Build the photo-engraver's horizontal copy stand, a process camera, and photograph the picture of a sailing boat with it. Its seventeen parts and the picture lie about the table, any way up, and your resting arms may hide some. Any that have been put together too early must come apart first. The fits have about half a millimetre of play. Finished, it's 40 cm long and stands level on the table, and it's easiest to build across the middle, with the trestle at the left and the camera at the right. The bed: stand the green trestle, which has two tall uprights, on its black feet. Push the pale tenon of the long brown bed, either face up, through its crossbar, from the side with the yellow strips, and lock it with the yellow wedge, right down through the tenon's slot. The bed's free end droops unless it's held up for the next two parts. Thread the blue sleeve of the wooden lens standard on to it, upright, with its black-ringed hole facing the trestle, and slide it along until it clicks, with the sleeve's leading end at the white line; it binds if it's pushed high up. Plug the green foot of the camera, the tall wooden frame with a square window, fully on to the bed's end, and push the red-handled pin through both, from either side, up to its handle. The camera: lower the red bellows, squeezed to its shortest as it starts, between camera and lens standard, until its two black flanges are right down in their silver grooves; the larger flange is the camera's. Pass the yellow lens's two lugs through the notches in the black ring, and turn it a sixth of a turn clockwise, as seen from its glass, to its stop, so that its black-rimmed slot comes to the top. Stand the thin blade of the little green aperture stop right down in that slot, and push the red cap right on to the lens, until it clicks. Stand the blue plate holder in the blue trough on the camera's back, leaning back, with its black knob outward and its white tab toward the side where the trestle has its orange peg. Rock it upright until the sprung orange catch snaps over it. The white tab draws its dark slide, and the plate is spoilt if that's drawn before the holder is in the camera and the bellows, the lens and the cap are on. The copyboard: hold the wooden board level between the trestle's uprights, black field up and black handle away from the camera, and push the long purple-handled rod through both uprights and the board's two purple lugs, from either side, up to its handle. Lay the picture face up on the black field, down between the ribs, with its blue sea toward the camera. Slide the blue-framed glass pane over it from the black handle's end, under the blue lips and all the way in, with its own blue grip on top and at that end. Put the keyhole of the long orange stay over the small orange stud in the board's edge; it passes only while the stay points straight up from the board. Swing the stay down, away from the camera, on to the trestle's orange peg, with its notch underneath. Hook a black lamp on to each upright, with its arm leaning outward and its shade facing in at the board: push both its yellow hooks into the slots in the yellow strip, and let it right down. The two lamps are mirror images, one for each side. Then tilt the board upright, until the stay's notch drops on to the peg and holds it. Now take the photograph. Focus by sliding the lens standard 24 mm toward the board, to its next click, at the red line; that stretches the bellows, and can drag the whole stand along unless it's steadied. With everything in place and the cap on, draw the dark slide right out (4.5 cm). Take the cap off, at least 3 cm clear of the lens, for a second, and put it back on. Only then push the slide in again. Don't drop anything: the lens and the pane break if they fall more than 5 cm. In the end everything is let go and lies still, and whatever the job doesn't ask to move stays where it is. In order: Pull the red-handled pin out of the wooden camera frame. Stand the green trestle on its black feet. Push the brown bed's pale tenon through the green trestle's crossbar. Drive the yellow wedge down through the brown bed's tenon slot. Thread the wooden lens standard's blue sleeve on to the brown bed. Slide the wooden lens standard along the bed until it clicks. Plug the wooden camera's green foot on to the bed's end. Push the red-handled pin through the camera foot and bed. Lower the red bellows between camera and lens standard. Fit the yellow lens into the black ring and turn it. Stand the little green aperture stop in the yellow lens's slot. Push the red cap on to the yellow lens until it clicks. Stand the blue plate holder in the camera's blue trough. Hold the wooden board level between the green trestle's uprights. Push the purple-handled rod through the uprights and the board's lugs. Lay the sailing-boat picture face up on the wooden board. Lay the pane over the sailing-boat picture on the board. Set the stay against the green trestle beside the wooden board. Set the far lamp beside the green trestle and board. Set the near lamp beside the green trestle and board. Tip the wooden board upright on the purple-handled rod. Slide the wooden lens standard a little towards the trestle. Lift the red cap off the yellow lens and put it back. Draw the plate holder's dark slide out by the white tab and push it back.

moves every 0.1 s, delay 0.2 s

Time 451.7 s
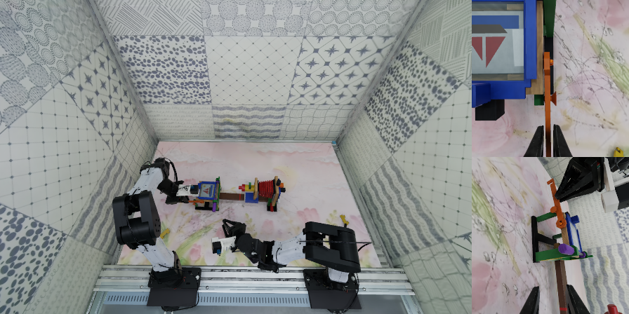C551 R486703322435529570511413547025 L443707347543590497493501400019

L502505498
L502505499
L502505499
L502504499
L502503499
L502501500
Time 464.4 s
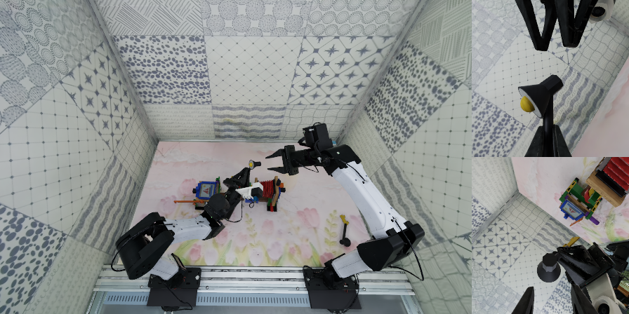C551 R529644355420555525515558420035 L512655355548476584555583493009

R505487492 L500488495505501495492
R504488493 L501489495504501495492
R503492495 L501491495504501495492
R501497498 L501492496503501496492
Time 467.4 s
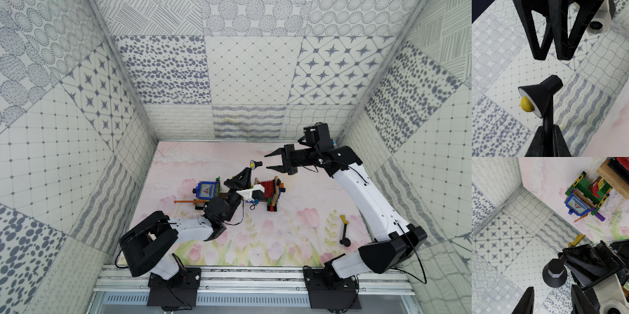C551 R527642356418551527513563423035 L512652354547469583559581497009

R490509504
R492509504
R493509502498501499500
R493510501
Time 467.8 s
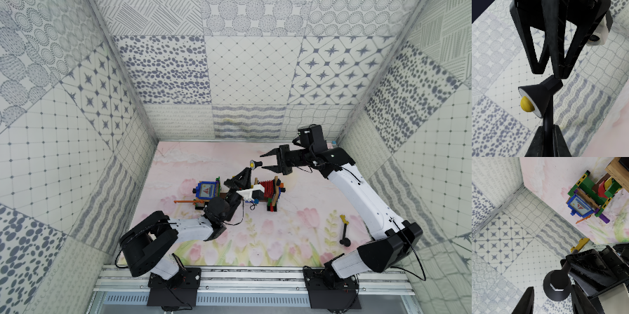C551 R524643357418550528513563424035 L512652354547469583559581497009

R492511500497501498500
R493511500497501498500
R495510500497501499500
R497507500
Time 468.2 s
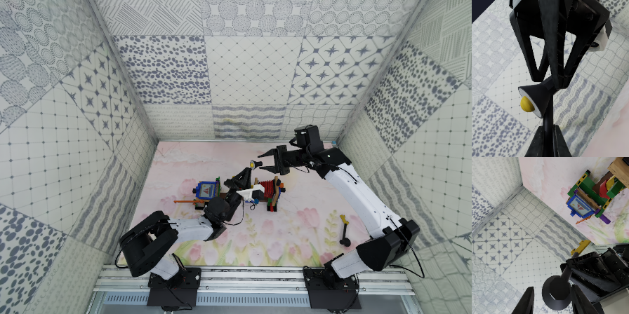C551 R521645357418551527514562423035 L512652354547469583559581497009

R499506500
R499505500
R499505500
R499506499
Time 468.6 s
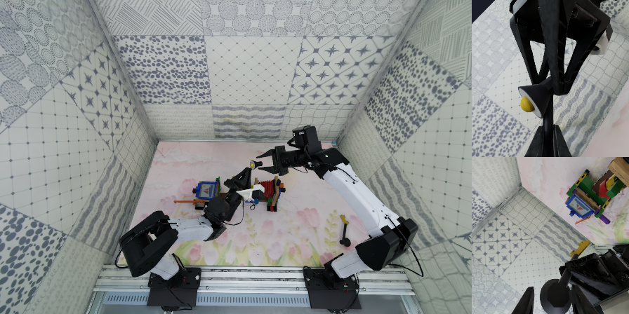C551 R521645357418551526514562423035 L512652354547469583559581497009

R499505499
R499504499
hold
hold
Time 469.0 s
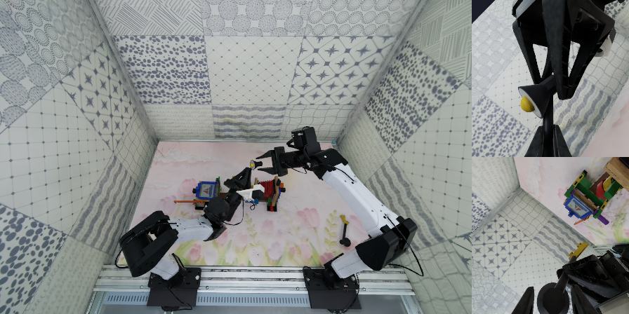C551 R521647357419552526514561422035 L512652354547469583559581497009

R501500500500500500465
R500500500500500500465
R500499500501500500484
R500499500501500500484
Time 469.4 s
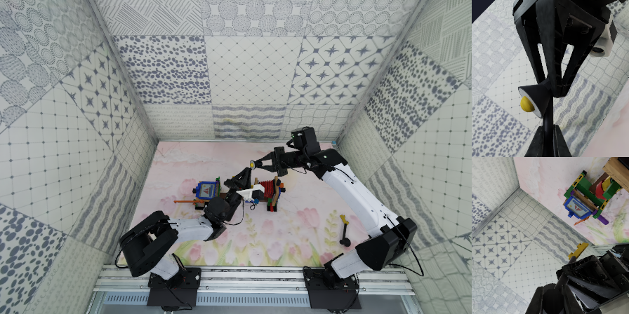C551 R521647357419552526514560421017 L512652354547469583559581497009

R500499500501500500484
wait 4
L500499500500500500514
L500499500500500500514
L500499500500500500512
R501498499
R501498499
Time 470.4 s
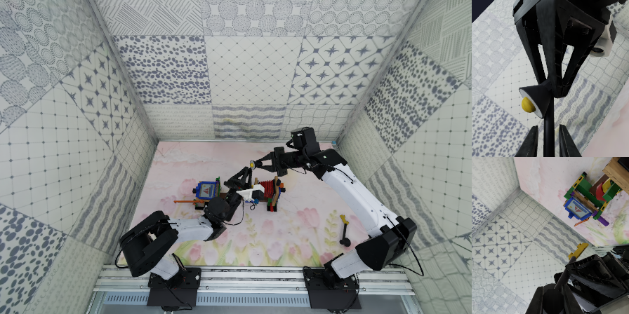C551 R521647357419553527513561422017 L512652354547469583559581497022

R500498499
R500498499 L495503492
L491506485500499502500
R500499499 L490521472500501511500
L491529462500503519500
L502546464500507533500
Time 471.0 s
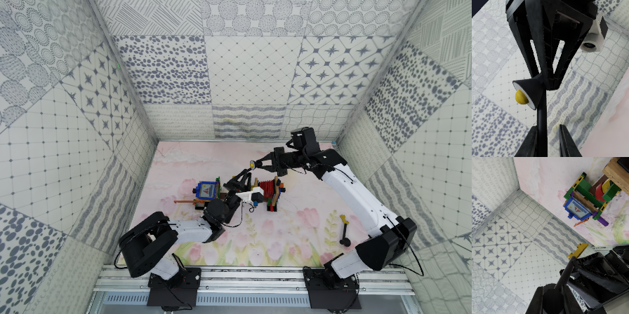C551 R521648357419553527514560421017 L511656351549472583555583496022

R500499500500500501490 L511556471499511544500
R499498499 L514562474500515548500
R499498499501499501490 L513568471499518550500
R495496506507494502490 L506574464498522549500
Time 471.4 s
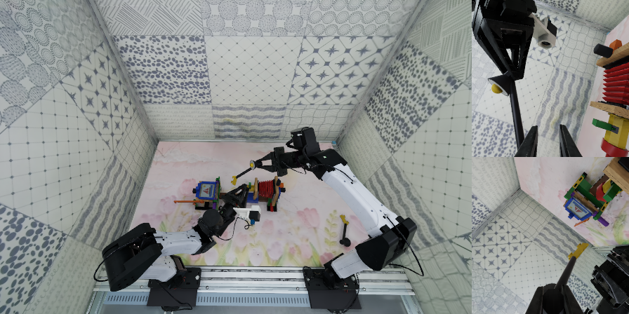C551 R521647357419552527514561422017 L511668341562492578523597492022

R491493513513490504490 L501576460496524548500
R485495528522485505490 L488569469491518540500
R480500541529481506490 L477561482486511533500
R480515552529481506490 L464538514482492516500
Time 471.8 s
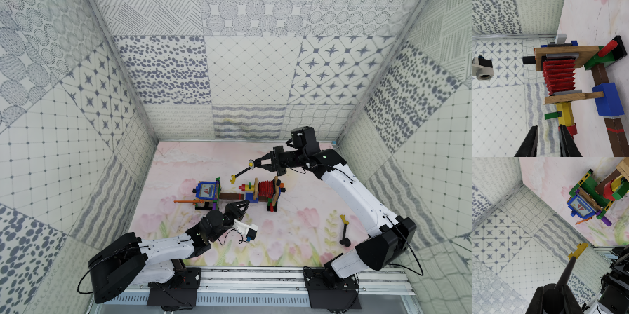C551 R518646359416548525518568429017 L511687331573524564477597490022

R482527553528482505490 L454517542480475502500
R485541545520485504490 L449498555482465492500
R488549538514487503490 L448488559484462486500
R490554529508489503490 L442489555485461485500
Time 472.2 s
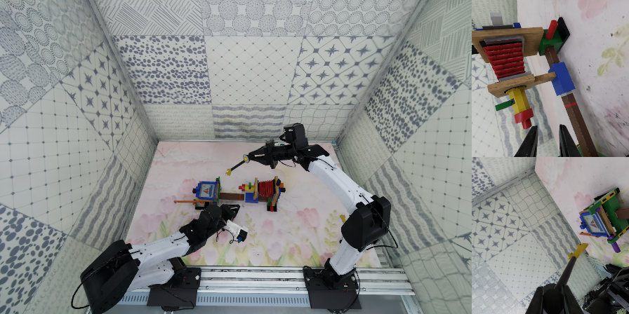C551 R513657375411540521525582449017 L498696340558544568468590469022

R491560524504491502490 L438491551486461485500
R491566518500492501490 L443491541489465486500
R490571513498493501490 L449490534492470487500
R493567508497494500490 L463491523495478490500
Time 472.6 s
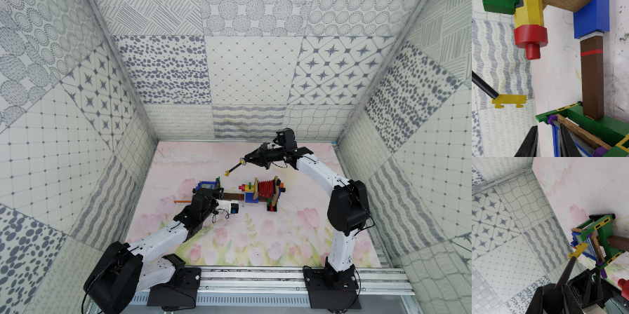C551 R510675383409538514528585455017 L479693357534548581496587450022

R496561505496496500490 L472491518498484492500
R494543502497497500490 L485492511499490495500
R490529500497498500490 L491493508500493496500
R492518499 L496493506501496497500
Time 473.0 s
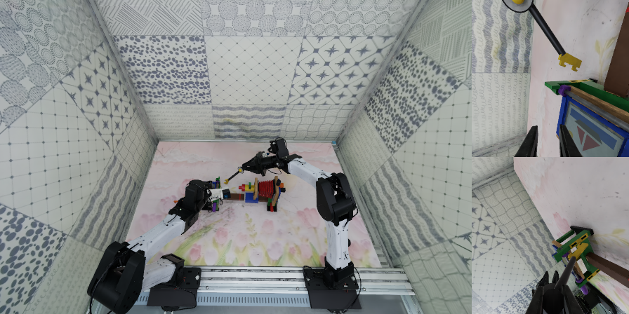C551 R509693385409540509531582452017 L470692362523550584511584447022

R494513499 L496493505501496498500
R496512499 L496493505501497498500
R498512499497499500490 L496493505501497498500
R498513499497499500490 L497493505502497498500
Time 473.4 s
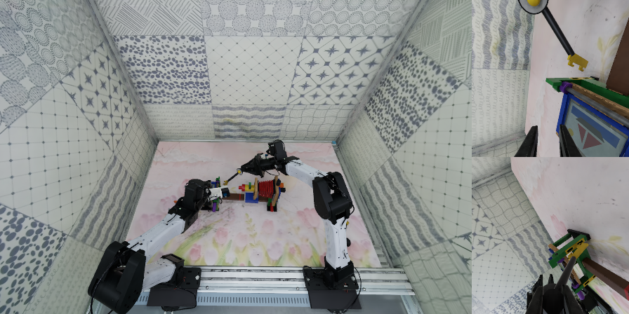C551 R508694385409539509531583454017 L470692362522550584512584446022

R498513499496499500490 L499495503
R498512498496499500490 L499498502
R499506498 L500498502
R499500498 L501497501
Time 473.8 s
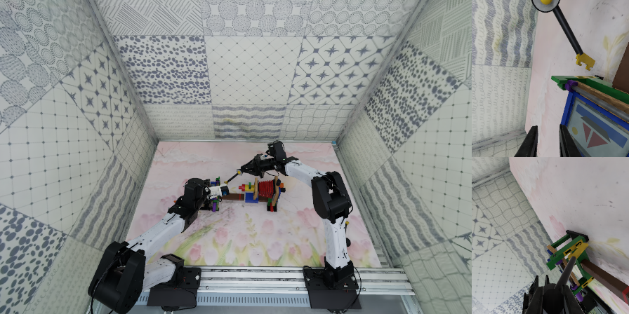C551 R507698385409540508531582452017 L469691363520550584514584447022

R499497499 L501497501
R499497499 L501497501
R499498500 L501497501
R500498500
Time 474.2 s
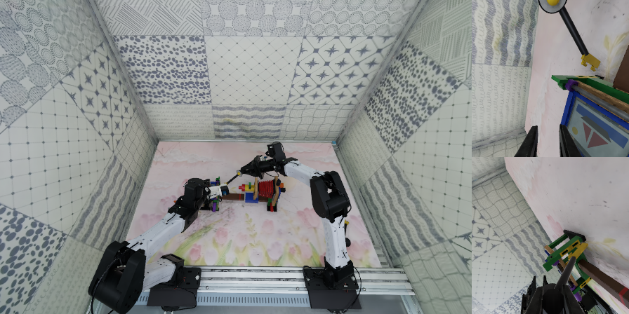C551 R507698385408540507531581451017 L469691363520549585515584448022

R500498500
R500498501
R500498501
R500498501
R500498501
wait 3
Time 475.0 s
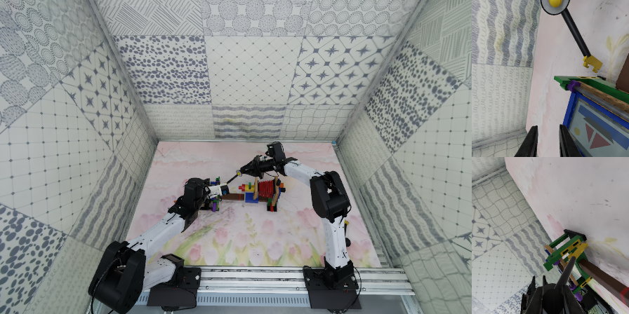C551 R507698385408539507531581451017 L469690363520549585515584448022

hold
R499499500
R497499500
R496499500
R496500500
R496501500
R497502501
R498501501
